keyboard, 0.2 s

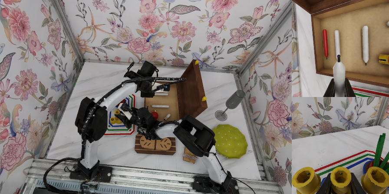R -137 802 410, -89 19 41, 42 0 91, 26. L 50 744 523, 38 85 36, -7 41 -91, 14. Camera 899, 1 84 54, 100 -2 0

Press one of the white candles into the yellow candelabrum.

R> x14 L> a19 r11 s6 k1 e3 l8 x14
